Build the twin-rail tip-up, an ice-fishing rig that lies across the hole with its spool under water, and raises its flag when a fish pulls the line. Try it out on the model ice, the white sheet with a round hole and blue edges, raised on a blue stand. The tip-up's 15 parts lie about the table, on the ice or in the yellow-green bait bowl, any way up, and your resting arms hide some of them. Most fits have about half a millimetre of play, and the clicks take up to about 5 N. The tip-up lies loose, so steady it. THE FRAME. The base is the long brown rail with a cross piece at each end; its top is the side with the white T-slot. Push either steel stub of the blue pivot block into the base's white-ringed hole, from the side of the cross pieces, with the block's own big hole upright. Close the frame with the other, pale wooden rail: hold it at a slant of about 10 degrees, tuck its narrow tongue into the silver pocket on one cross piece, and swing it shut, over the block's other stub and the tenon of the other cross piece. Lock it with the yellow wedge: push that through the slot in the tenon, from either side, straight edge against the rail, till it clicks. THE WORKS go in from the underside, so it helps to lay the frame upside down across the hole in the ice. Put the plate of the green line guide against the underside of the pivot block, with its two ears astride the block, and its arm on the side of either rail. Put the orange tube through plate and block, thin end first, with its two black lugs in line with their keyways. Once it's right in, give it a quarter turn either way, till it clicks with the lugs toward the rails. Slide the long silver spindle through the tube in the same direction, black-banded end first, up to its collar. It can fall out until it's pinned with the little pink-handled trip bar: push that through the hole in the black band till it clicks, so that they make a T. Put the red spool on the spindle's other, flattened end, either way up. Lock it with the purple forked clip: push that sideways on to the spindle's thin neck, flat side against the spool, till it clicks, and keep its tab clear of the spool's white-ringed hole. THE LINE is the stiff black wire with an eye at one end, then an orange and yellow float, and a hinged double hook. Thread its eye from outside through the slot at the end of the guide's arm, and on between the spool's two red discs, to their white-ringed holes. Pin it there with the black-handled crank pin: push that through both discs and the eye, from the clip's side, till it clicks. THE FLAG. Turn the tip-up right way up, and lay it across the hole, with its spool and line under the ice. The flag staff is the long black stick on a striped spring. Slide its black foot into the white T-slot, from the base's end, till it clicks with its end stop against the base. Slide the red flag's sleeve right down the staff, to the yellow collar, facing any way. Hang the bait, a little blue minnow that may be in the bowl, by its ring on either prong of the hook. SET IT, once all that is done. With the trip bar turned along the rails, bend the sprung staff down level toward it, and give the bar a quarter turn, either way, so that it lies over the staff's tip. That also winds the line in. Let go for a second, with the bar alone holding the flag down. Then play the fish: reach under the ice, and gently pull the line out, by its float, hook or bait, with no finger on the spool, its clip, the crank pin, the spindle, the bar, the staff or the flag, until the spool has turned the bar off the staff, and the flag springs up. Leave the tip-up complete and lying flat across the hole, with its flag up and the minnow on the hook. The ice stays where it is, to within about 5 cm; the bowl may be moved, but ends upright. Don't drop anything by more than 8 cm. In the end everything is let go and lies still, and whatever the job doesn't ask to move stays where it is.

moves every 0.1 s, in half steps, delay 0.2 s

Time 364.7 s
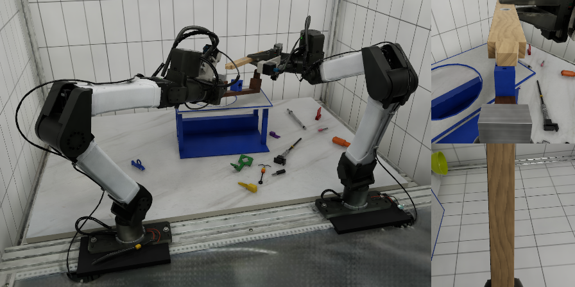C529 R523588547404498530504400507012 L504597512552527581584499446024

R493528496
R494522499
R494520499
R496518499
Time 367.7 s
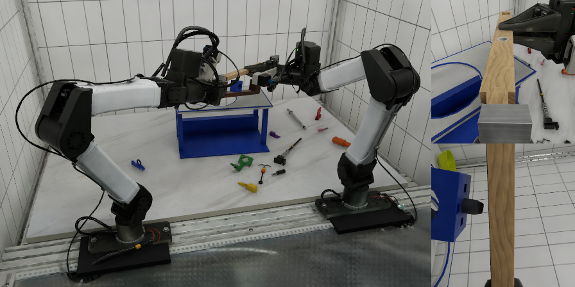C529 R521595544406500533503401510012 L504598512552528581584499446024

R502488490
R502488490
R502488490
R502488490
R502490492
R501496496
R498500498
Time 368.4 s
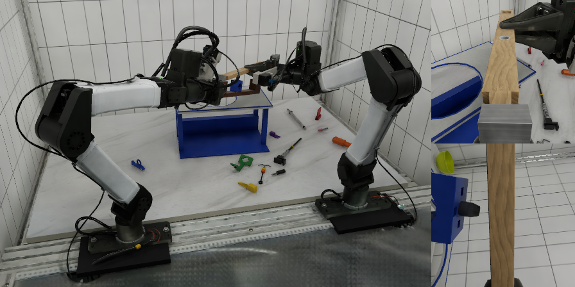C529 R521594543406499533504400508012 L504598512552528581584499446024

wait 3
R498500491
R495500487
R494498482
R495496485
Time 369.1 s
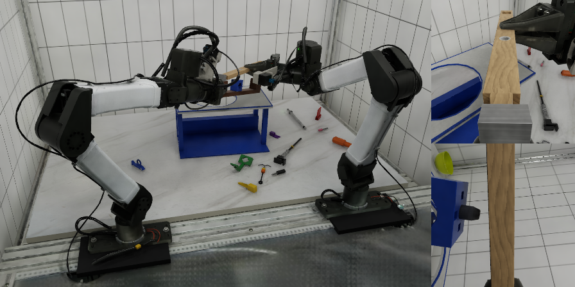C529 R521594542405499532504400508012 L504597512552527581584499446024

R498500491
hold
hold
hold
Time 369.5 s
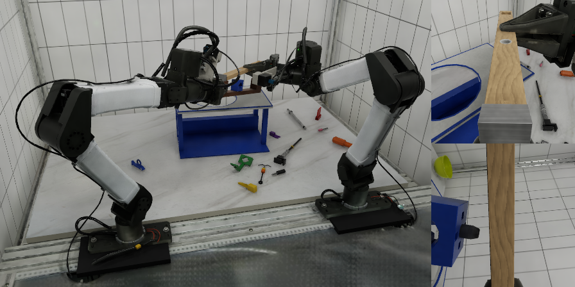C529 R520593540405498531505400507012 L504597512552527581584499446024

R500504500
hold
R498506500496498501490
R496512501491498502490
R496512501491498502490
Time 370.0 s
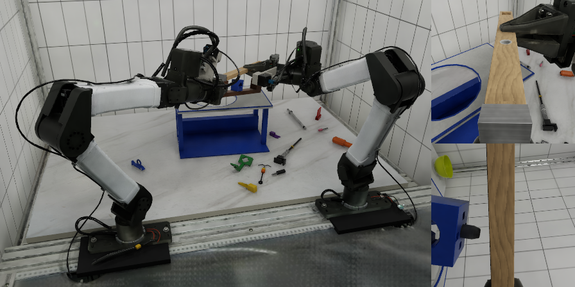C529 R520593540405498532504400508012 L504597512552527581584499446024

R497508503494498501490
R497506503
R497506503
R497506503
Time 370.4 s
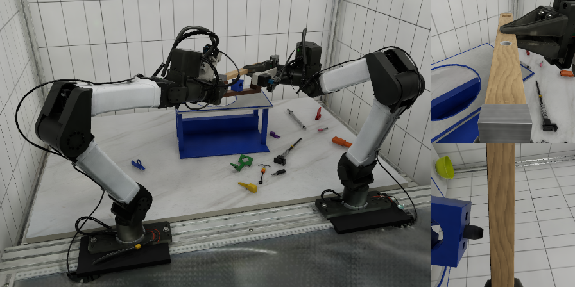C529 R520594540405498532505401509012 L504597512552527581584499446024

R497506503
R495506503
R497506503
R498504502
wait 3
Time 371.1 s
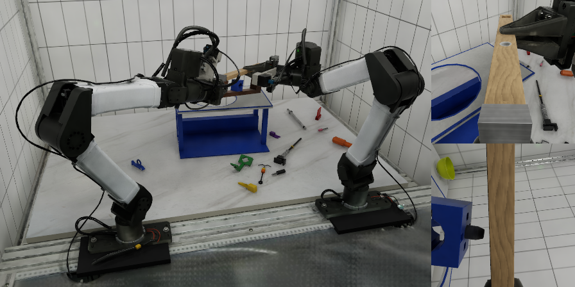C529 R520594540405499531505401511012 L504597512552527581584499446024

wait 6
R500502500498500502490
R500506500495500505490
R500510500492500506490
R500514500490502508490
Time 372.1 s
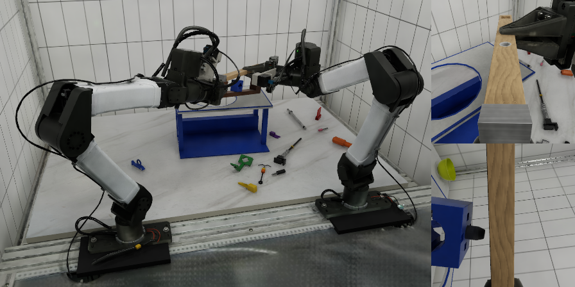C529 R520595540405499531505401512012 L504597512552527581584499446024

R500514500488502508490
R500514498488502508490
R500516498488502508490
R500516498486502507490
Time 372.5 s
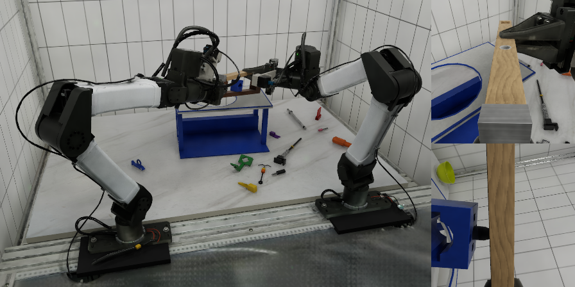C529 R520596540405497531508402516012 L504598512552528581584500446024

R500516498486502507490
R498516498486502507490
R500512500490502506490
R500506500493502505490
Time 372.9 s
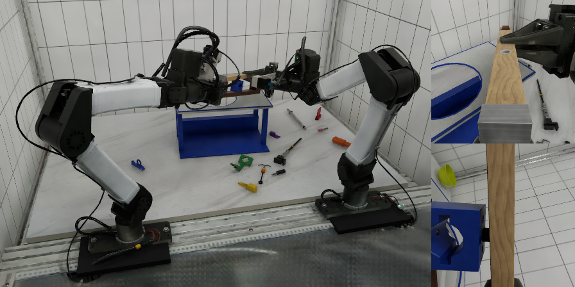C529 R520598540405496531511403521012 L504598512552528581584500446024

hold
hold
hold
hold
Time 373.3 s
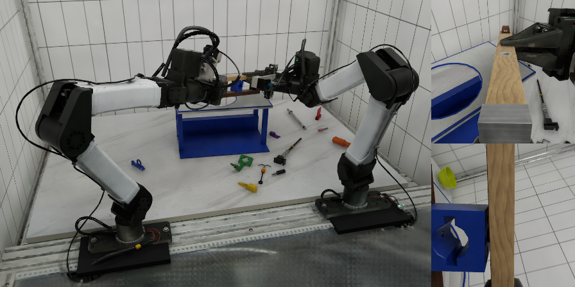C529 R519599540405495531512403523012 L504598512552528581584500446024

hold
R500508498496502499490 L502482502505500495490
R501516496495502495490 L502462502512500490490
R501526496489500493490 L502446502518500486490
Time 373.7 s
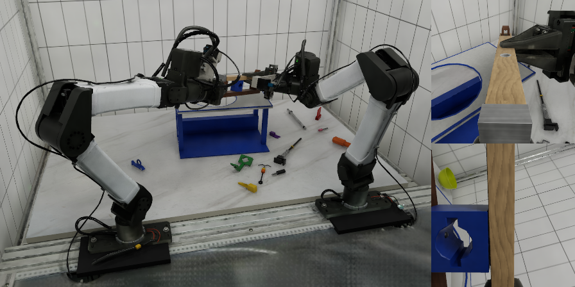C529 R519599539405495531513404524012 L504597512552527581584499446024

R501534496485498493490 L503428505523500481490
R499542494482498490490 L501412504528500476490
R499550494478498489490 L501398504533500471490
R499550494477498491490 L503398503533500471490
R499552494476498490490 L503398503533500473490
R499552494476498490490 L503400503533500473490
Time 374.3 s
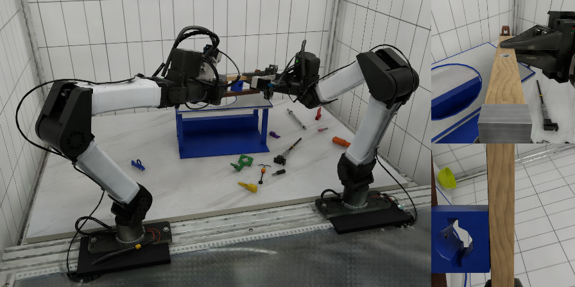C529 R519599539405494532514404523012 L504597512552527581584499446024

R499552496476498488490 L501400504533500473490
R499542496482498490490 L501422504525500479490
R498534498485498493490 L502438502520500482490
R498532498485500493490 L503442503520500484490
R500526498489500493490 L503454503515500487490
R500520498491500494490 L502464500512500490490
R500516498493500494490 L502472502510500492490
R500514498495500497490 L500478502508500494490
R502510498 L500482502505500495490
R502508498497500497490 L500488500503500497490
R502506498498502498490 L500494498502500498490
R502502498 L500500498500500500490
L500502498
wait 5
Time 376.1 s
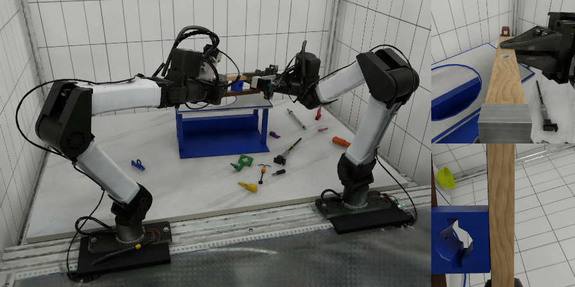C529 R519599539405494532514404524012 L504597512552527581584499446024

hold
hold
hold
hold
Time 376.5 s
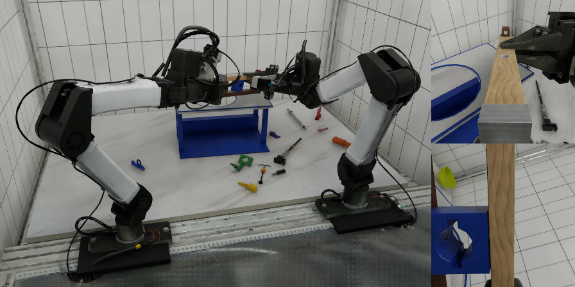C529 R520599539406495532514404524012 L505597512552527581584499446024

R500502500502500500517
R500502500502500500517
R500502502502500500514
R500496502
R499494504
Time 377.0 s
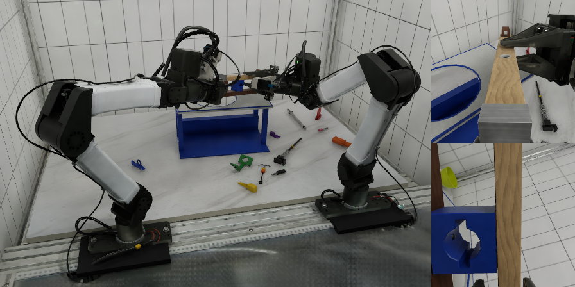C529 R520600538405495532513404525027 L505597512552527581584499446024

R499494504
R501494504 L498504500
R501494504
R513494499
R526494495
R526494495
R528490496
R525492497
R525496497
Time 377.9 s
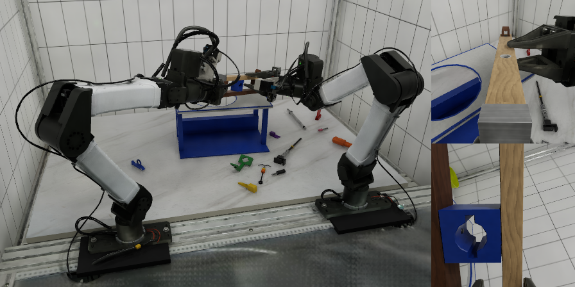C529 R522600537405495532513404524027 L504597512552527581584499446024

R523494497
R523494497
R523494497
R523496497
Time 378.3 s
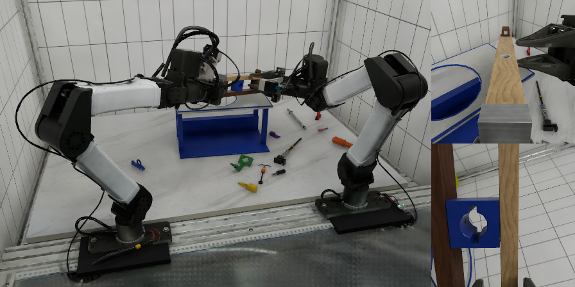C529 R525600536406495532513404524027 L504597512552527581584499446024

R519496496
R515494499
R510494502
R507494504
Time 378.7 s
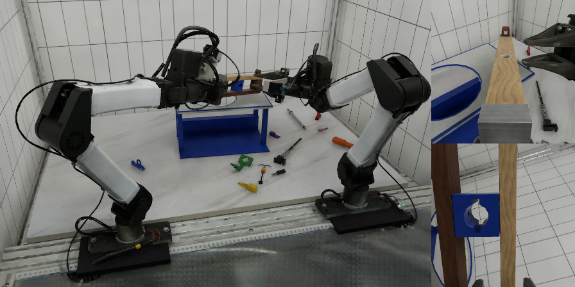C529 R528601535405495532513404523027 L504597512552527581584499446024

R505494503
R505494505
R507494506
R507494506
R507494506
R507494506
R507494506
R503494503
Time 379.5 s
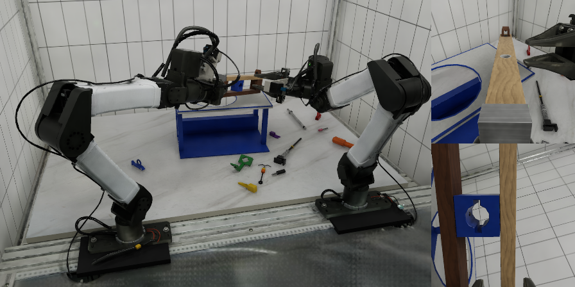C529 R528601535405495532513404523027 L504597512552527581584499446024

R502494502
R500494500
R500494500
R500494502
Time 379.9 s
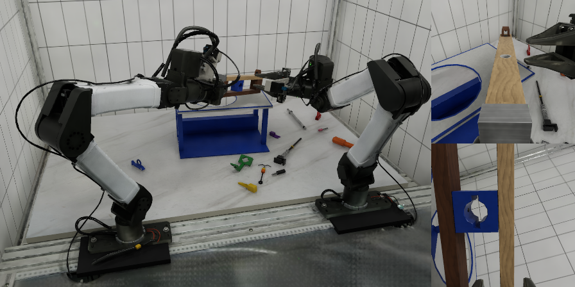C529 R529600535405495532513404524027 L504597512552527581584499446024

R500494502
R500494502
R500494502
R500494502
R500494502
R500494502
R500494502
R500496502
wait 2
R518502494496502499500 L488500508500494500490
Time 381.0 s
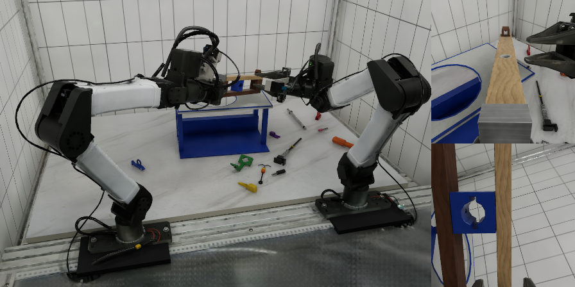C529 R529600535405494532514404523027 L504597512552527581584499446024

R534506487494504499500 L475500513500486500490
R530516476485510495500 L461500520500480500490
R514532466475514492500 L447502527500472500490
R499548467461520489500 L438502531500468500490
R494566472452528487500 L436504531500466500490
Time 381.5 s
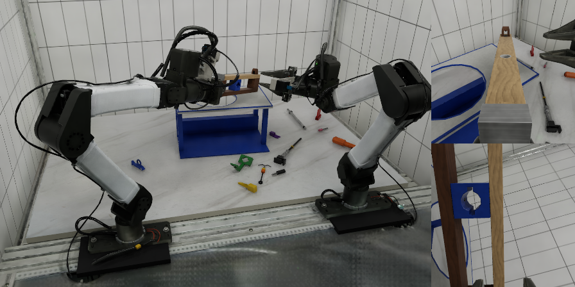C529 R533598532407494536515404523027 L501597514548526584587500451024

R496578481446534484500 L440504530498468500490
R502584484445538481500 L443504526498470498490
R505588487445542479506 L461502518498478498490
R509590486446542478506 L475504511498486500490
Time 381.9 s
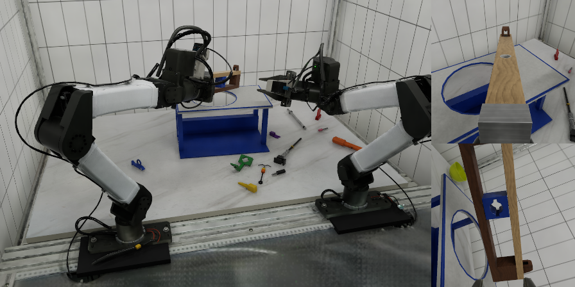C529 R530602525410504543515409539027 L493597518535526590593500464024

R514588485448544478505 L487502505498492500490
R516582485448544478500 L489504504498494500490
R516572483451544479500 L489504504498494500490
R518560484455546482500 L489504504498494500490
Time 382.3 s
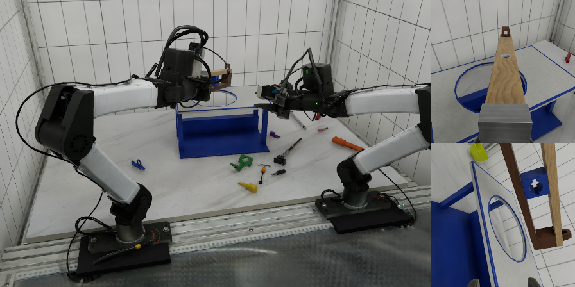C529 R529612520417522551513419556034 L491597518532526591594500467024

R518550482457546482500 L489504504498494500490
R518550482457546482500 L489504504498494500490
R518552482459546483505 L491504504
R519550478459544483505 L493502503
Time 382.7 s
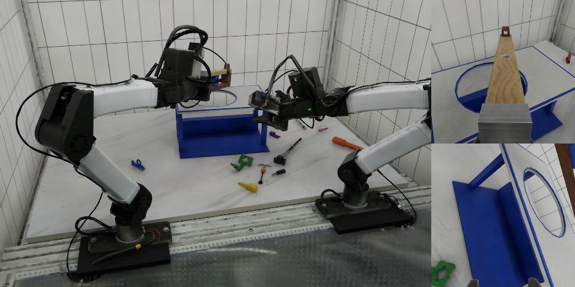C529 R528621514429542556516432571034 L491597519531526591595499468024

R518550475461544483500
R516546473461542483500
R517544471462542485500
R517544469462542485500
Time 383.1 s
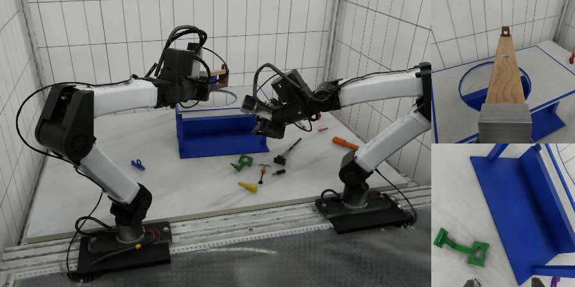C529 R528629509443560556524447581038 L490597519530526592595499469024

R516544467463540483505
R516544465463540483505
R516544465463538483500
R517544461463538483500
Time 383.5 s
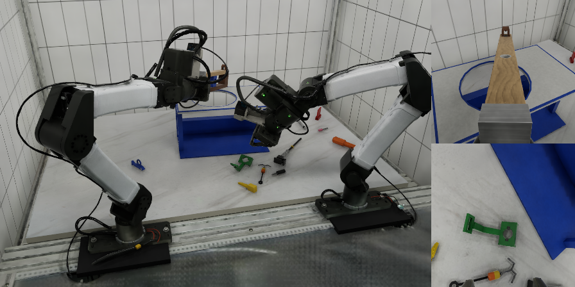C529 R527637503460576550537463585043 L490597519530526592595499470024

R514544458461536483500
R511542453458534485500
R511542451458534485500
R511542449459532483500
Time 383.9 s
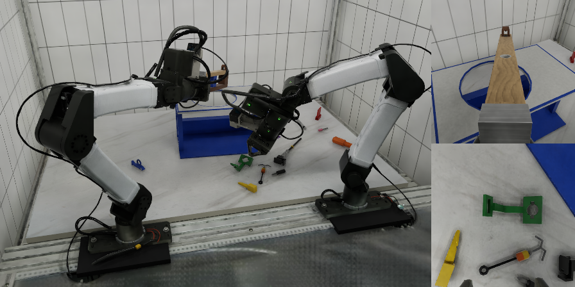C529 R527644498474587541550476583043 L490597519530526592595499470024

R511540449459530483500
R512536454463526483500
R513526460471520485500
R514520466476516486500
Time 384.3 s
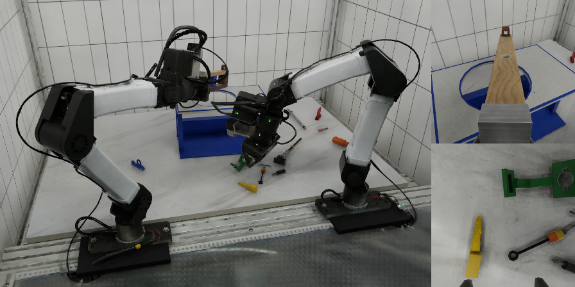C529 R526650493484595526563489577043 L490597519530526592595499470024

R512516472480514487500
R514516474482512488500
R513512478484508488500
R513512480486508489500
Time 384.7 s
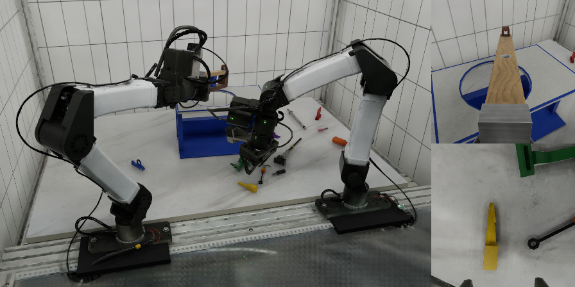C529 R526653489489598517569495572043 L490597519530526592595499470024

R512512482486508489500
R512512482486506489500
R513508487490504490500
R512502490494500490500
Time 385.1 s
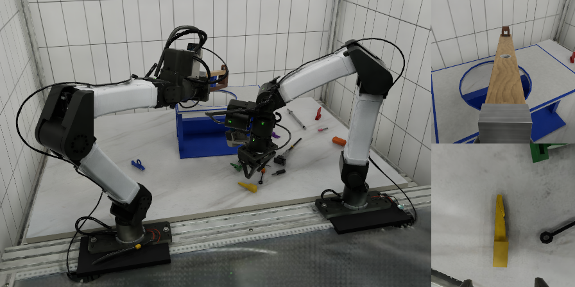C529 R526655486491599511572499569043 L490597519530526592595499470024

R513498495496500491500
R515500495498498491500
R515500497498498489500
R517502498498498489500
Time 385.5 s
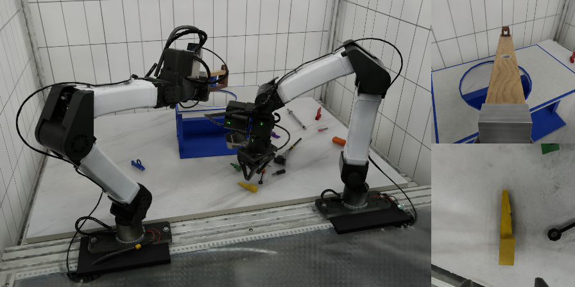C529 R526655485491599509573501569043 L490597519530526592595499470024

R517502498498498489500
R517500498500498490500
R517500498500498490500
R517500498500498490500
R516500500500498490500
R516500500500498490500
R513500499500498492500
R513502499500498492500
R510502500499498494500
R510500500499498494500
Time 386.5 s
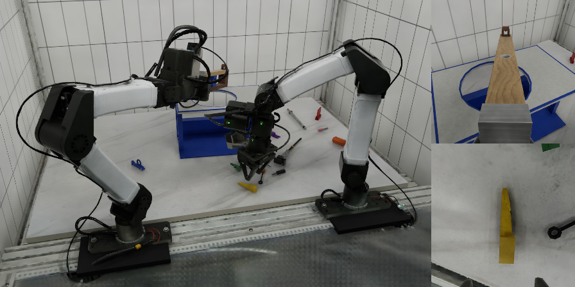C529 R526655485492599508573500569043 L490597519530526592595499470024

R510500500499498494500
R510500500499498494500
R510500500499498494500
R508500500499498494500
R508500500
R506502499
R504500499
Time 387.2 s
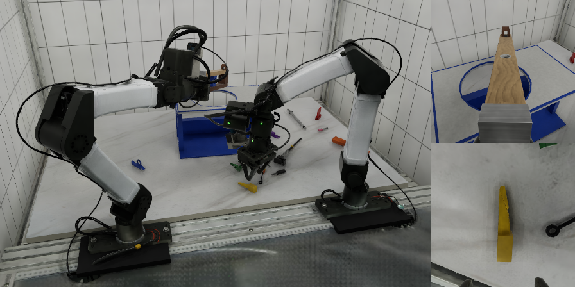C529 R527655485493599508573499568043 L490597519530526592595499470024

R504500499
R504500499
R502520500500504498500
R500536502500508498500
R502548502500510498500
R503546503500510498500
R503538503500508500500
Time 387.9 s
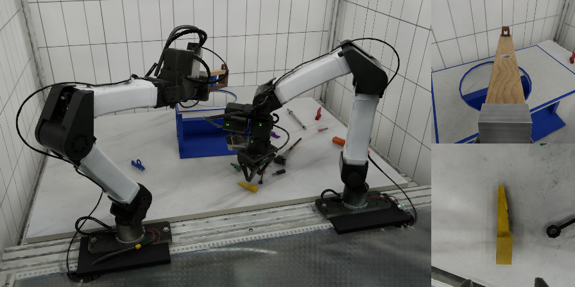C529 R527657485495600508574499567043 L490597519530526592595499470024

R501532504
R501530504
R503530503
R504528501
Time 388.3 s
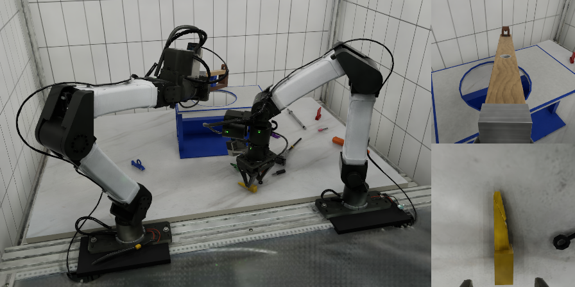C529 R527663486495600508576499565043 L490597519530526592595499470024

R506528501
R506530501
R508524502
R508518500
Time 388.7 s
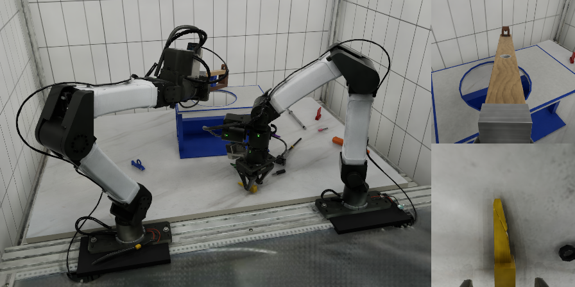C529 R526665486495600508577499564043 L490597519530526592595499470024

R506512499
R509512498
R511512498
R511512498
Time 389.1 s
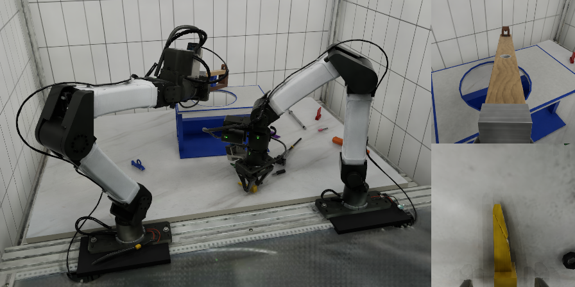C529 R526666486494600508577499564043 L490597519530526592595499470024

R511512498
R511512498
R511512498
R511512498
R511512498
R511510498
R506506499
hold
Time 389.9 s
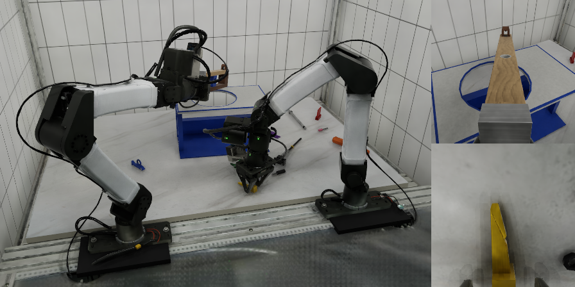C529 R527667486495600508577499564043 L490597519530526592595499470024

hold
hold
R502500500500500498460
R500498500500500500460
R500498500500500500480
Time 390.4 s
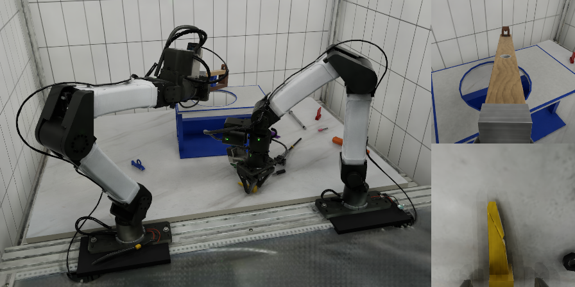C529 R527668486495600508577499564032 L490597519530526592595499470024

R500498500500500500488
R500498500500500500488
R500498500500500500488
R502476500 L513488495500506500490
R502454498 L529474490500512500490
R508438502505496503490 L545470481502522500490
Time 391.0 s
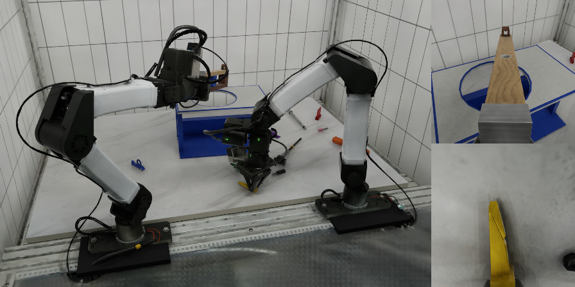C529 R527668486495600508577499564013 L490597519530526592595499470024

R511424505511492507490 L559474472500530502490
R521430509517486508490 L565502467497534503490
R528442514521484507490 L565522465497534505490
R533456516525480506490 L559538466497532505490
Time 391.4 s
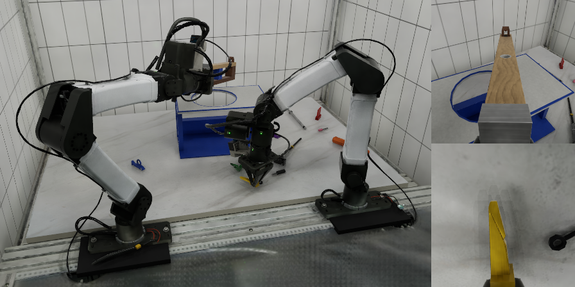C529 R529660486493599510576499565013 L496591517538524590592498462024

R540466515526476504490 L553548467499530506490
R544466522532472505490 L536546475499522504490
R544462532535468508490 L524532483499514504490
R539456544540464513490 L517514489502510500490
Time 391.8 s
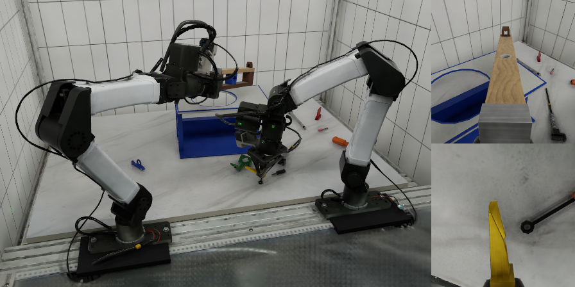C529 R535655488489598519571494570013 L502596513548527584587499451024

R531452554543460518490 L514506493504508501490
R522450564545460518490 L512506492502508500490
R517450571547460517490 L510510492502506500490
R512448572550460515490 L510510492502506500490
